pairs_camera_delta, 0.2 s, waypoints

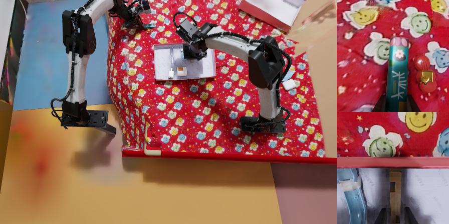R 115 -269 956, -2 0 100, 100 -8 2, 21. L -136 -437 1010, 57 19 80, 19 92 -35, 22. Camera 917, -1 -22 -98

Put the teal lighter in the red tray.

R: position x=+9 y=-7 z=-46 rotation rx=+3.5 ry=-3.7 rz=-0.1 grip=+1 | L: position x=+0 y=-8 z=-41 rotation rx=-0.1 ry=+0.1 rz=+0.0 grip=-22
